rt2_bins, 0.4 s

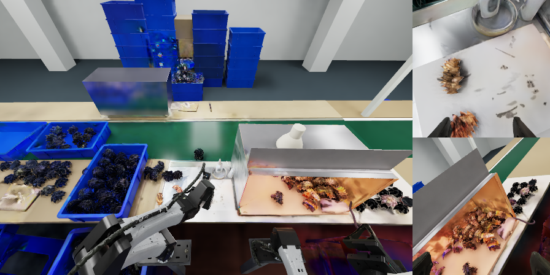R -55 -340 369, 71 -68 -17, -67 -59 -45, 93. L 219 68 75, 61 -23 -76, -38 -93 -2, 60. Camera -129 73 805, 71 -2 -71, -2 -100 1

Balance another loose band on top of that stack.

0 128 128 128 128 128 128 0 145 143 124 131 134 132 90
